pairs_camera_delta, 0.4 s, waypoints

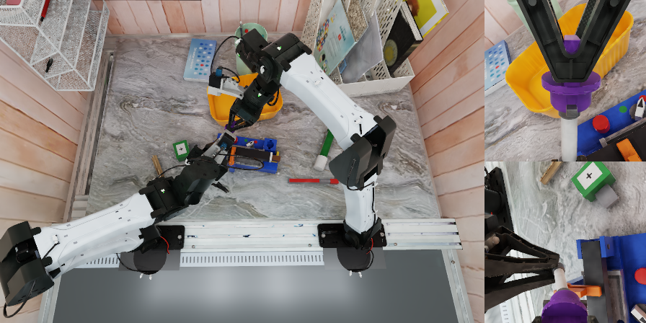R -25 -98 669, -55 54 64, 24 -63 74, 27. L -66 -49 703, 29 -67 68, 80 56 21, 11. Camera 808, -1 -30 -95

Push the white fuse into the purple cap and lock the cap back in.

R: position x=-1 y=+1 z=+0 rotation rx=-0.1 ry=+0.0 rz=-0.1 grip=-10 | L: position x=+6 y=-8 z=-5 rotation rx=+6.0 ry=+5.2 rz=+0.6 grip=-11
